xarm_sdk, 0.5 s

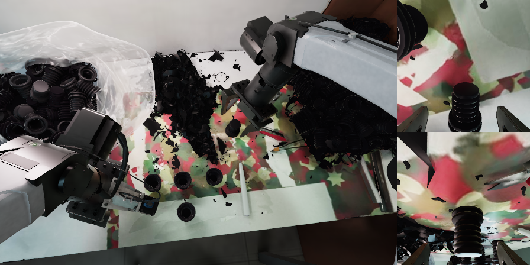R 379 -80 46, -22 38 -90, -86 -52 -1, 71. L 236 206 34, 3 -1 -100, -93 36 -3, 72. Camera 148 48 541, 39 -7 -92, -9 -100 4
right.set_servo_cartesian([378.6, -80.4, 46.2, -179.1, 25.8, -58.4])
right.set_gripper_position(658)
left.set_servo_cartesian([235.8, 205.7, 34.0, -178.3, -0.1, -111.1])
left.set_gripper_position(664)

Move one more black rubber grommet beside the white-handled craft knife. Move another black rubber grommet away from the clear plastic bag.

right.set_servo_cartesian([373.1, -82.1, 29.3, -180.4, 25.9, -58.4])
right.set_gripper_position(594)
left.set_servo_cartesian([232.8, 206.5, 19.5, -180.1, 0.3, -111.4])
left.set_gripper_position(594)
